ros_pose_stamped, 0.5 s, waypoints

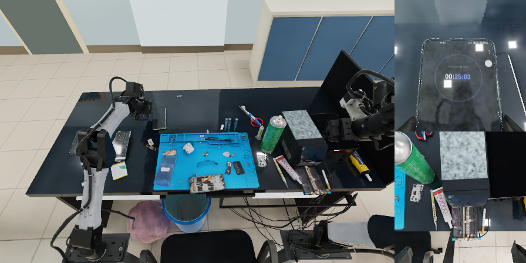R 275 -445 309, 49 -2 -87, 1 -100 2, 92. L 644 315 93, 66 -2 -75, -4 -100 -1, 74. Camera -126 17 821, 64 1 -77, -1 -100 -2
right_pose: {position: {x: 0.2749, y: -0.4452, z: 0.3086}, orientation: {x: 0.967, y: 0.006, z: 0.255, w: 0.010}}
right_gripper: {position: 0.0918}
left_pose: {position: {x: 0.6440, y: 0.3153, z: 0.0932}, orientation: {x: 0.935, y: -0.021, z: 0.353, w: 0.003}}
left_gripper: {position: 0.0741}

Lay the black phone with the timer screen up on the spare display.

right_pose: {position: {x: 0.2750, y: -0.4452, z: 0.3088}, orientation: {x: 0.967, y: 0.007, z: 0.256, w: 0.010}}
left_pose: {position: {x: 0.6520, y: 0.2426, z: 0.0976}, orientation: {x: 0.914, y: 0.050, z: 0.402, w: 0.009}}
left_gripper: {position: 0.0698}
